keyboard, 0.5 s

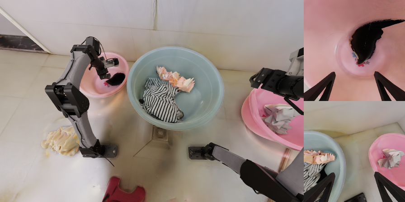R 434 354 214, 25 77 58, 92 0 -40, 91. L -323 605 458, 0 97 26, 37 24 -90, 91. Camera 728, -1 93 37, 100 1 0

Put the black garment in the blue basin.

L> d6 f35 w1 k5 l10
